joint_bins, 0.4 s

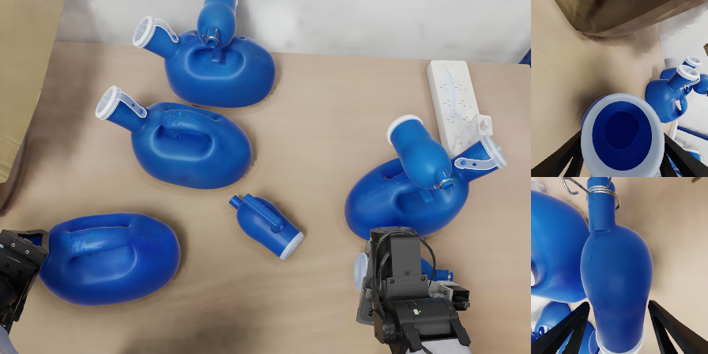R joints 6 49 28 -40 12 101, 216 -205 73, 50 -15 -86, -86 9 -51, 79. L joints 57 62 37 -40 41 -14, 215 335 114, 72 -9 -69, 60 -44 67, 79. Camera -16 14 853, 46 -3 -89, 2 -100 5

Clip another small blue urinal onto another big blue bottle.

128 129 128 129 128 128 223 128 128 127 130 128 128 222
